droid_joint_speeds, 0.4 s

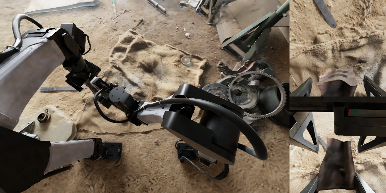R joints 62 116 52 53 4 1, 263 238 147, 52 83 -19, 85 -53 0, 51. L joints 3 88 72 -66 -12 -54, 294 283 166, 13 22 -97, 85 -52 -1, 79. Camera 48 21 589, 38 1 -93, 1 -100 0

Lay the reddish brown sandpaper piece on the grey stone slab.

[0.00, 0.00, 0.00, 0.00, 0.00, 0.00, 0.56, 0.00, 0.00, 0.00, 0.00, 0.00, 0.00, 0.35]
